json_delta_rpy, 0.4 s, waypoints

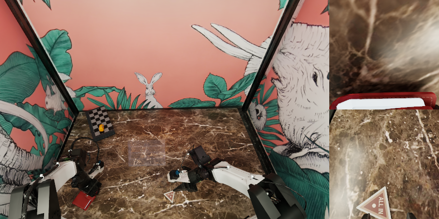R 201 -58 83, -11 75 -65, 99 15 0, 35. L 218 346 22, -3 0 -100, -44 -90 1, 78. Camera -91 -18 893, 69 0 -73, -2 -100 -2

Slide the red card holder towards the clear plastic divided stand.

{"right": {"position": {"x": -0.1, "y": 0.1, "z": 0.1}}, "left": {"position": {"x": 4.3, "y": -168.4, "z": 11.3}, "rotation": {"roll": 0.5, "pitch": -1.6, "yaw": 26.1}, "grip": 0.81}}
